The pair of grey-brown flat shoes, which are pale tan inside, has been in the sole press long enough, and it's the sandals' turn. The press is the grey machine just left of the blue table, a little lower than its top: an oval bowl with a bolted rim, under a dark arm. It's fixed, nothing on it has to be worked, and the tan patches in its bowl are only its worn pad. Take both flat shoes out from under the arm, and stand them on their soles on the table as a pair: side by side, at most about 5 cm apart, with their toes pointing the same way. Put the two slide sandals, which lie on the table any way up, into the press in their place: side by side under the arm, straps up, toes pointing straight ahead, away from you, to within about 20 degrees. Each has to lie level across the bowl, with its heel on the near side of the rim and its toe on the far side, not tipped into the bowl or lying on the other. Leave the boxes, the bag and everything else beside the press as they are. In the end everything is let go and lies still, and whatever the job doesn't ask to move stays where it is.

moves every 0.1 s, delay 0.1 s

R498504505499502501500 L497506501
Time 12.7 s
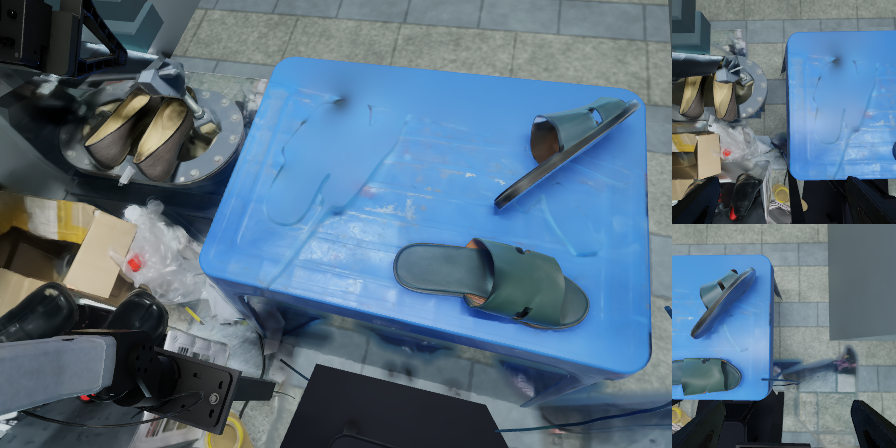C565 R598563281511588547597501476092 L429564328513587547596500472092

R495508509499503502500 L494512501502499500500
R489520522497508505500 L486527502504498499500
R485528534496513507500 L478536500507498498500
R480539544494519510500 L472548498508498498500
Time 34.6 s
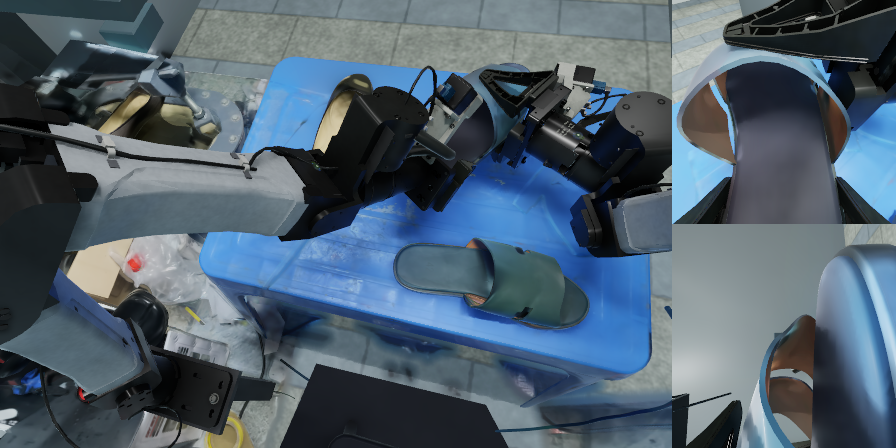C565 R533610344432502573501600498068 L525618327567553552561501421072

L500500500500500500460
L500499500500500500460
hold
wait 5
R500499500500500501525
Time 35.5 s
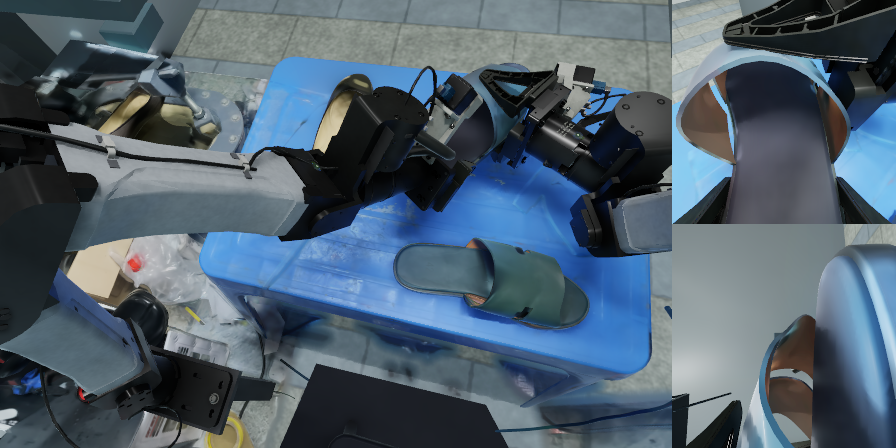C565 R533610344432502573501600498068 L525618327567553552561501421072

R500499500500500501525
R501500500500500500520
R501504499 L502495502
R501504499 L502495502
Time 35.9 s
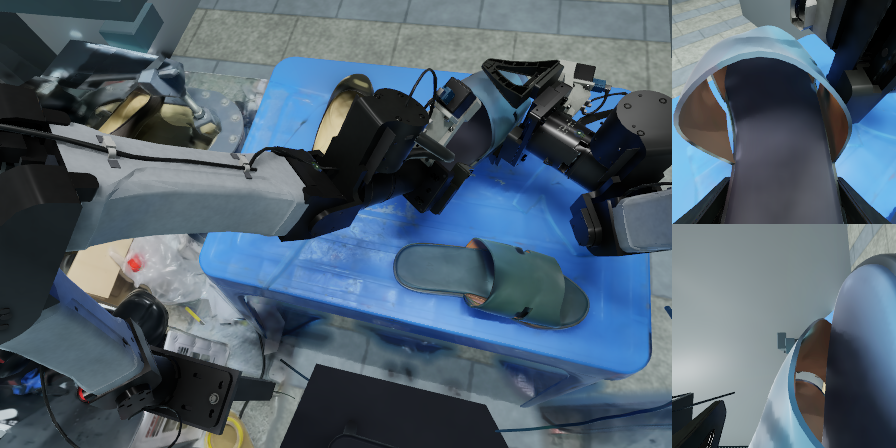C565 R533608345432500573499600499091 L524619327566555551561501421072

R501504499 L502495502
R505504495 L502495501
R509504490 L502495501
R521504476 L502496501
R531504463 L501497501
R542498455 L494496502500498500490
R544492451 L487494502500495500490
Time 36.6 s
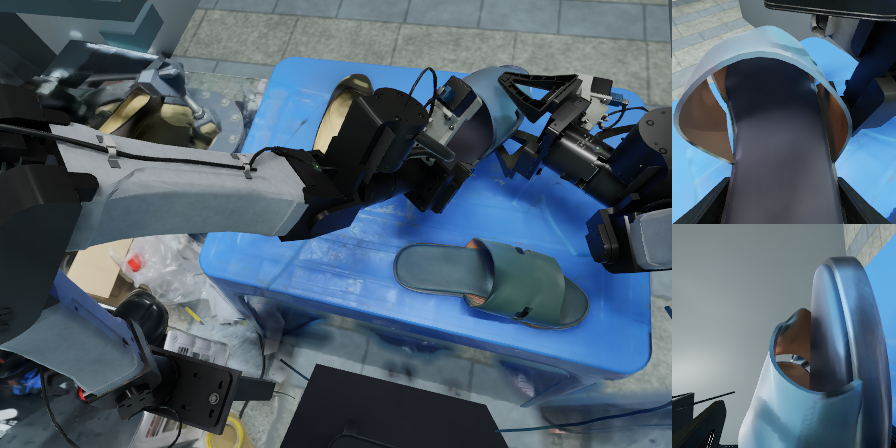C565 R539609338433501574499600498091 L524619327567554551561500421072

R543482452 L469489502499490501490
R541474454500496499500 L451480505499484501490
R536471459501496499500 L433470510500477500490
R529476461501495499500 L425460515503473498490
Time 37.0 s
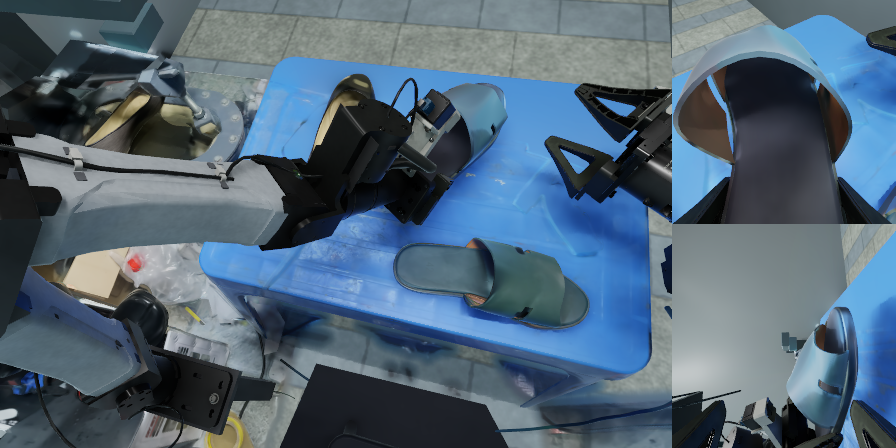C565 R556601327435500576499600499091 L515621324560560552565500424072

R518489468499495499500 L419464512503472498490
R510497474498495500500 L416472509502473499490
R502503481498496500500 L415481504501475499490
R499506486497497500500 L415484502501476499490
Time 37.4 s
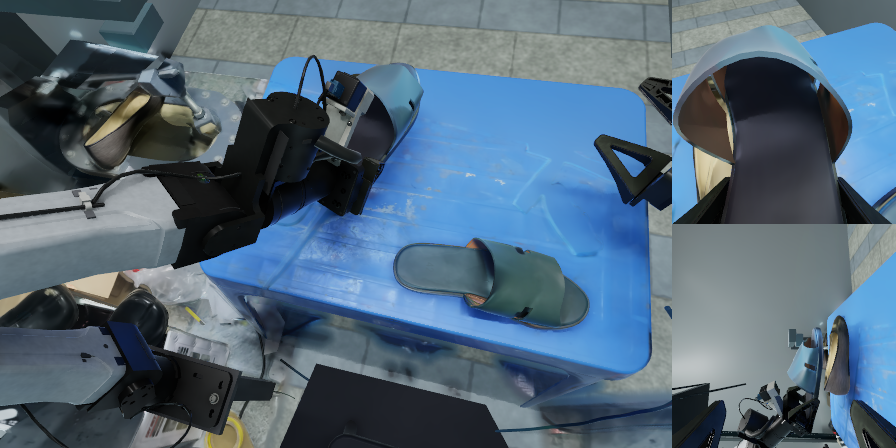C565 R563594320434499575499600501091 L489612326546561565581501442072

R499508489497498500500 L416485500501478499490
R499507490 L417486499501479500490
R500506491 L418487497501480500490
R500506491 L420489495500481500490
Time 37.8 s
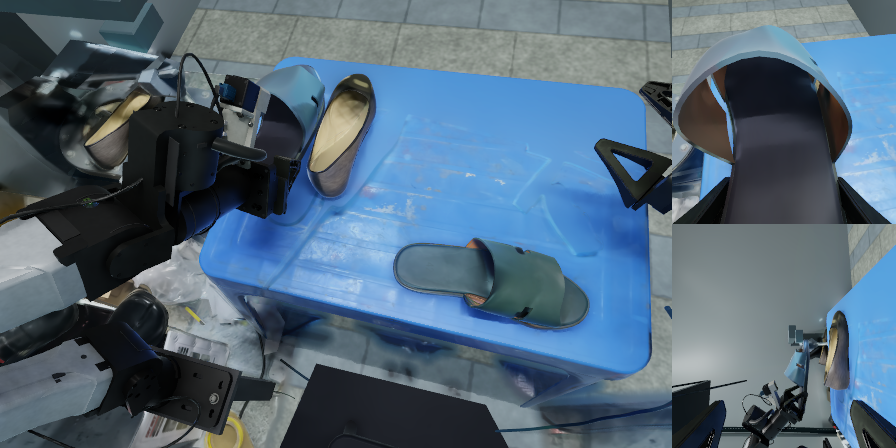C565 R563594319432499573499600500091 L461609325528563572593500463072

R500505494 L423493494500485501490
R500503496 L427496494501488501490
R500502498 L434504493501495502490
L440512493501501502490
